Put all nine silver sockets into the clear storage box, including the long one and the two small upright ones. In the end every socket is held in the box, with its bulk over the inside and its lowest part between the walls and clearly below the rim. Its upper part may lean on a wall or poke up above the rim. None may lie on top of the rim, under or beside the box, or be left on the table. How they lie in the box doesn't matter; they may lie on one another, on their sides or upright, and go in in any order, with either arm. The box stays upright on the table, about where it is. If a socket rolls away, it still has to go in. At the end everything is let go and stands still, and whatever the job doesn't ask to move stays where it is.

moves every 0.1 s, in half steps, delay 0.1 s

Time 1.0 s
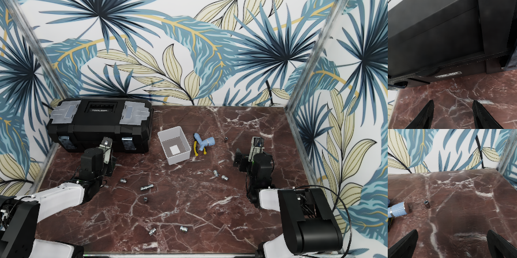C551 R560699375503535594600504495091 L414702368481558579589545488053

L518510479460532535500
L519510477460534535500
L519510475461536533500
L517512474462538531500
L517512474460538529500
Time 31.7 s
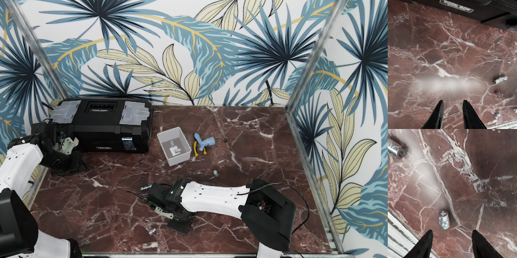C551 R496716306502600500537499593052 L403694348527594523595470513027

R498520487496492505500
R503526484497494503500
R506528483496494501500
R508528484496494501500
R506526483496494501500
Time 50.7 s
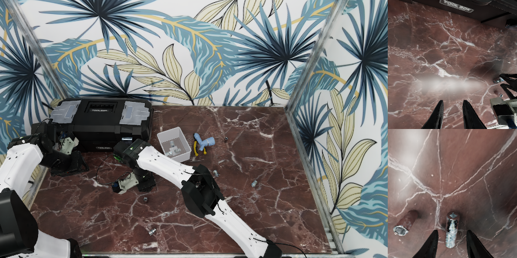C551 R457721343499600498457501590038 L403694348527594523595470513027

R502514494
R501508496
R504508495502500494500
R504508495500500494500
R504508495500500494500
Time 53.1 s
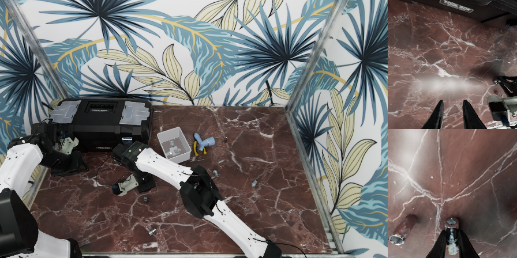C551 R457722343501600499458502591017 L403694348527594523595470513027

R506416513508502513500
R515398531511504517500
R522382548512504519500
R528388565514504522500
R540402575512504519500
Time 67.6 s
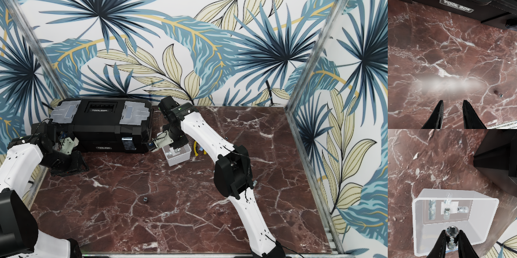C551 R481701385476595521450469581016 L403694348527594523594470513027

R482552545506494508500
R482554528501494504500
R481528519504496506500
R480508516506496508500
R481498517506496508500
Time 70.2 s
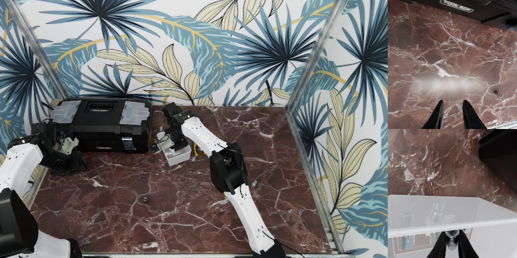C551 R479715390474595518449471581019 L403694348527594523594470513027

R501500496498500499507
R505506491
R505506491
R505506491
R505488491501500498500
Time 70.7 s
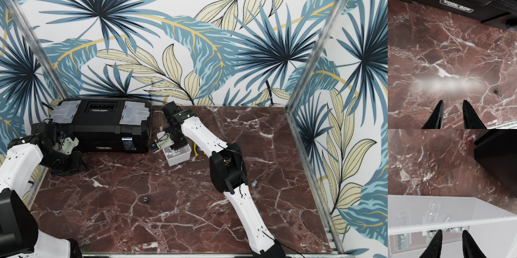C551 R479715390474595518449470581027 L403694348527594523594470513027

R504470495504500501500
R503438499509502503500
R500398506518502508500
R497374501522502510524
R495358496524504510524
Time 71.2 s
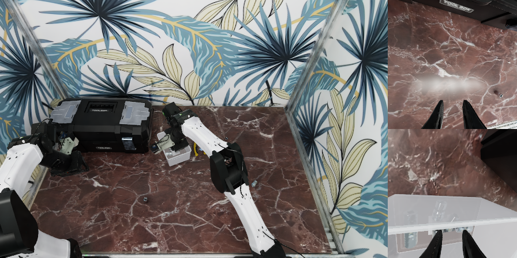C551 R480712389473595518449470581037 L403694348527594523594470513027

R488372475518504504513
R478396452509502499500
R470428428498502493500
R467444419493502489500
R472452416492506487500
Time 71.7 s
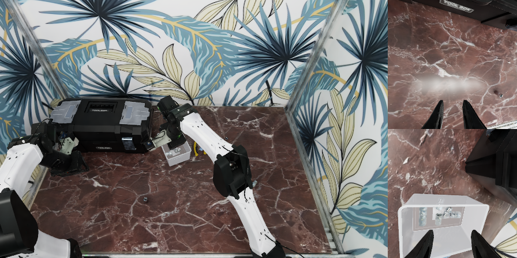C551 R475699380474595519447470579050 L403694348527594523594470513027

R478460418492508487500
R482478418489508483500
R482488418489508483500
R481492421491508484500
R479506421489508482500
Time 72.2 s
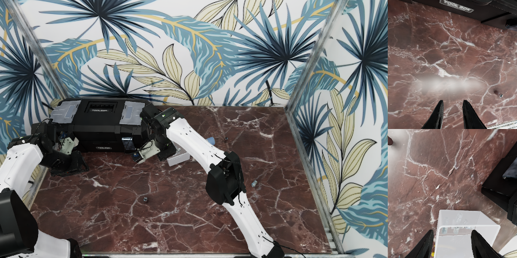C551 R469696362483598509444483581050 L403694348527594523594470513027

R479516421489508482500
R478524423490508480500
R480530423493508483500
R479534425495508483500
R479532425496506486500
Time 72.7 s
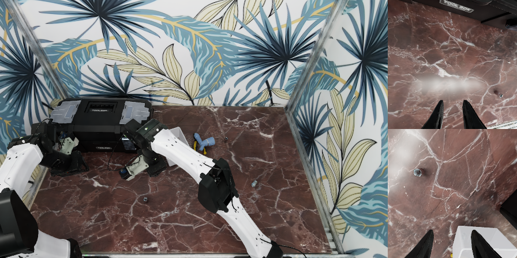C551 R464703345494600501443496582050 L403694348527594523594470513027

R474520429501506490500
R472522433503506492500
R474526436502508494500
R481512462505508498500
R483516477504508499500
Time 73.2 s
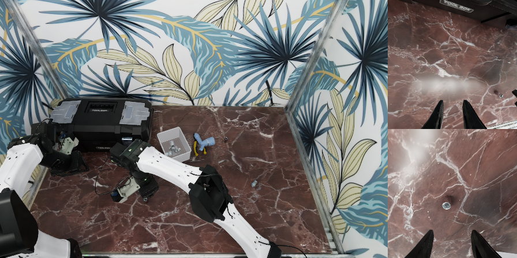C551 R460710332501600497443503582050 L403694348527594523594470513027

R485520488506506500500
R487532487505506498500
R489526488
R490526492
R494530500
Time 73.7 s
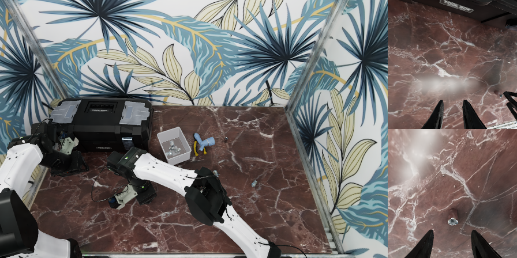C551 R458714329501600497445503583050 L403694348527594523594470513027

R497532501
R495526502
R494524504
R495524502
R495524502
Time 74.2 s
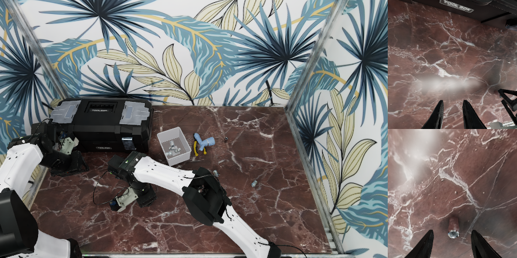C551 R458719329501600497445503583050 L403694348527594523594470513027

R497524503
R497518503
R497514501
R497510501
R499510502
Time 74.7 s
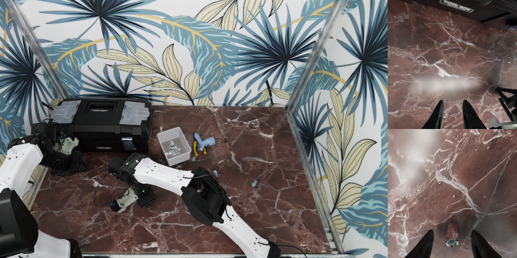C551 R458720329500600497445502583050 L403694348527594523594470513027

R502510501
R502510501
R500508500
R498504499
hold
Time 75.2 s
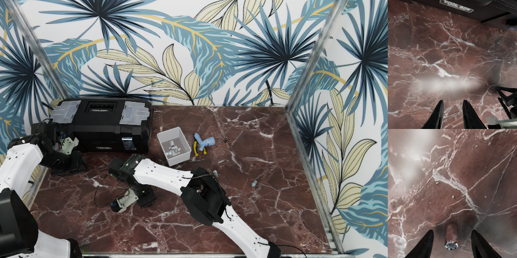C551 R458722329502600499445502584050 L403694348527594523594470513027

R498496499
R497496501
R497496501
R499496502
R499496502
R499496502
R497496501
R499496502
R499496502499500502460
R499496502499500502460
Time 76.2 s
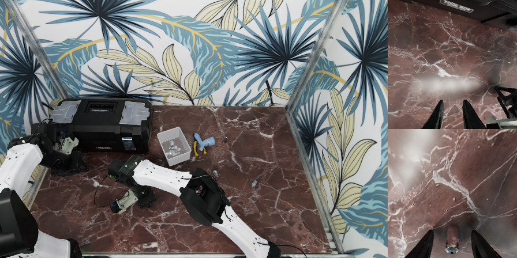C551 R458722329502600499445502584023 L403694348527594523594470513027

R499496502499500502478
R499496502499500502495
R500496500499500502495
hold
R500480500499502502505
R500462500499504502500
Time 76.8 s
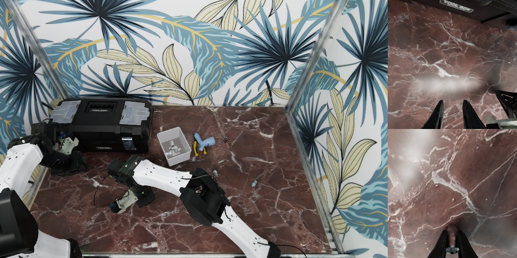C551 R458722330502600499445502584014 L403694348527594523594470513027

R501434503501516503500
R501410504503526503500
R508398507503534503500
R516394508502536501500
R524396510502538501500
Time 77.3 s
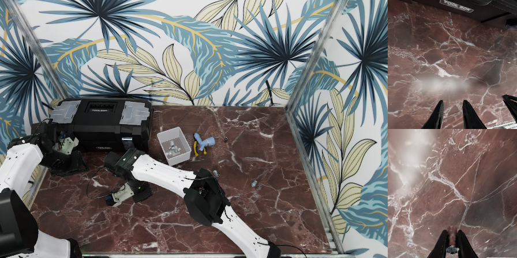C551 R456709331498600501456498590014 L403694348527594523594470513027

R527398514502540501500
R533410516502540501500
R536418519503540503500
R537434521503540503500
R538438526503540503500
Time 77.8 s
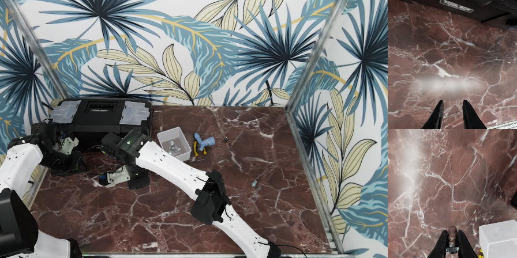C551 R458689335491599505479493598014 L403694348527594523594470513027

R536432542506540506500
R543432553511540512500
R534442542509530510500
R526450524507520509500
R514462507507510505500
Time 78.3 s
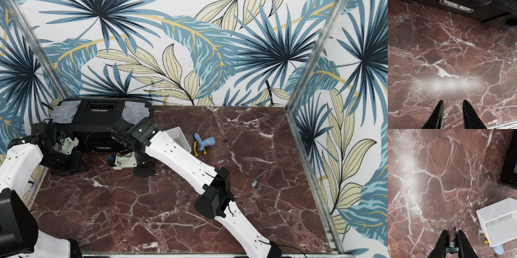C551 R463684343488599510498490599014 L403694348527594523594470513027

R508470496505504504500
R506476496
R505476498
R503478499
R501486498
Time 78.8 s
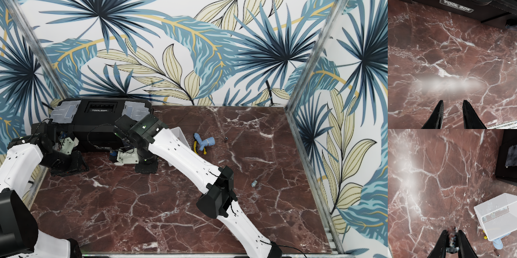C551 R464681343487598511500489599014 L403694348527594523594470513027

R499492497
R499496497
hold
hold
hold
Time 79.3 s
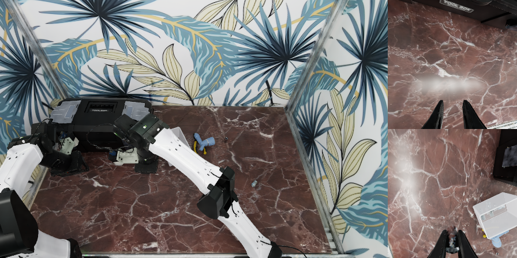C551 R464680343486598512500488599014 L403694348527594523594470513027

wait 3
R510506514498508499500
R519510526497516501500
R533516545495532502500
R545520560494544504500
R546518575497552508500
